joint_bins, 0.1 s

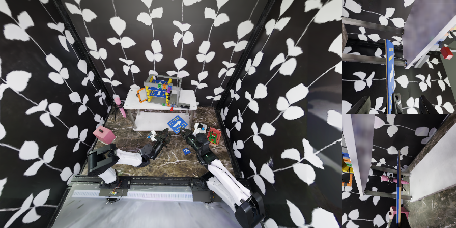R joints 28 46 30 8 -6 73, 282 -133 262, 82 56 -14, 4 -30 -95, 3. L joints -65 96 35 74 -30 -96, 266 -44 244, 82 -54 19, -3 29 96, 56. Camera -125 -57 908, 64 0 -77, 2 -100 2

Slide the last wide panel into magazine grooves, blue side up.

129 128 128 128 128 128 0 128 128 128 128 128 128 156
